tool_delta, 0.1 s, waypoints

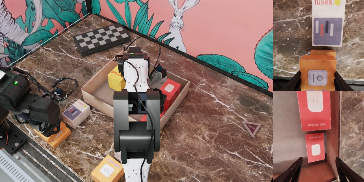R 53 729 546, 35 93 10, 76 -22 -61, 74. L -299 753 484, 15 95 26, 80 4 -60, 64. Camera 813, 0 76 65, 100 0 0

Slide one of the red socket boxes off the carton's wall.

R497487547500501500499 L500511513497500501493
